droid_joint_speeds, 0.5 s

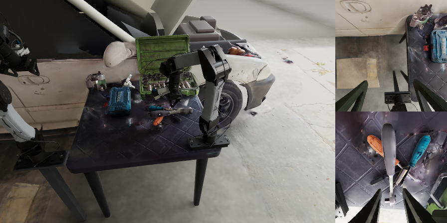R joints 29 92 64 -61 -6 -67, 236 -240 94, -2 10 -99, 99 11 -1, 45. L joints 12 78 98 -85 6 12, 273 431 309, 43 -1 -90, -2 -100 0, 92. Camera -593 -101 730, 76 -11 -64, -14 -99 0

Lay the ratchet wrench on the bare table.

[0.00, 0.01, -0.03, 0.03, 0.00, 0.00, 0.51, 0.00, 0.00, 0.00, 0.00, 0.00, 0.00, 0.00]
